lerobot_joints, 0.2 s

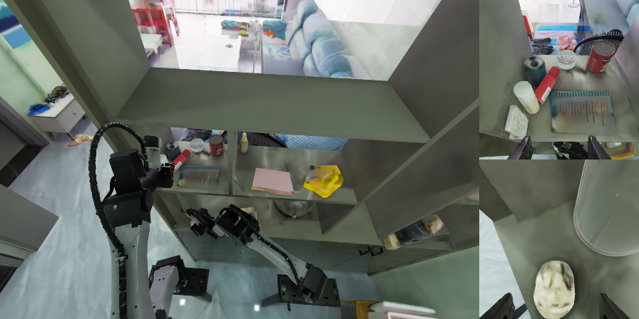R joints 58 175 101 29 -3 -3, 303 263 54, 34 62 -71, 88 -47 0, 71. L joints 19 52 66 -47 15 9, 276 276 618, 85 1 -53, 1 -100 1, 47. Camera -81 31 1127, 62 1 -79, 6 -100 3
{"right_j1.pos": 58.0, "right_j2.pos": 175.2, "right_j3.pos": 101.0, "right_j4.pos": 29.3, "right_j5.pos": -2.8, "right_j6.pos": -2.7, "right_grip.pos": 76, "left_j1.pos": 18.5, "left_j2.pos": 51.6, "left_j3.pos": 65.7, "left_j4.pos": -47.4, "left_j5.pos": 15.5, "left_j6.pos": 9.1, "left_grip.pos": 51}

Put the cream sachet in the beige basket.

{"right_j1.pos": 58.4, "right_j2.pos": 178.2, "right_j3.pos": 104.5, "right_j4.pos": 28.3, "right_j5.pos": -2.4, "right_j6.pos": -2.1, "right_grip.pos": 77, "left_j1.pos": 18.5, "left_j2.pos": 51.6, "left_j3.pos": 65.7, "left_j4.pos": -47.4, "left_j5.pos": 15.5, "left_j6.pos": 9.1, "left_grip.pos": 51}
